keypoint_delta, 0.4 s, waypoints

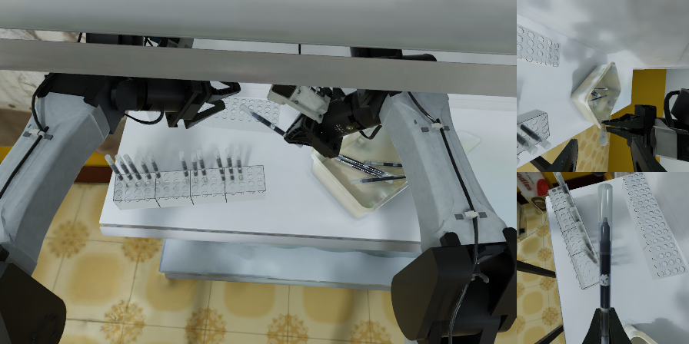R 58 532 345, -66 74 16, 30 6 95, 8. L -53 470 382, 79 50 34, 53 -85 2, 49. Camera 711, 0 89 46, 100 0 0

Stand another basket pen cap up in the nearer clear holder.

R500500500502500506498500494 L529519492488520499510483499
